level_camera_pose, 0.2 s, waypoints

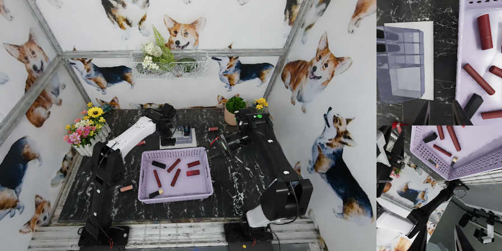R 87 611 365, -82 56 -10, 44 52 -74, 34. L -79 759 522, 26 95 18, 10 16 -98, 29. Camera 889, 0 77 64, 100 0 0
R522653341418556490544552426034 L480690380526595518510516402029

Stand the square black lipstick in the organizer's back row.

L474690370509598519493519402029
